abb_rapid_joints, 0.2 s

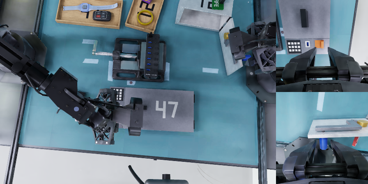R joints -13 -38 60 -1 68 -23, 34 -334 108, 1 0 -100, 98 17 0, 34. L joints -31 12 13 10 52 -38, -203 80 107, 1 -26 -97, -100 -2 0, 25. Camera -250 14 790, 20 1 -98, 8 -100 1
T_ROB_R: MoveAbsJ [-13.1,-38.3,60.3,-0.8,68.1,-23.3], vmax, fine, tool0;
T_ROB_R: g_MoveTo 33.7;
T_ROB_L: MoveAbsJ [-31.3,11.7,12.8,10.2,52.2,-38.2], vmax, fine, tool0;
T_ROB_L: g_MoveTo 25.4;

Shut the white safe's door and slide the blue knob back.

T_ROB_R: g_MoveTo 31.2;
T_ROB_L: MoveAbsJ [-31.4,11.9,13.1,10.3,52.0,-38.6], vmax, fine, tool0;
T_ROB_L: g_MoveTo 24.0;
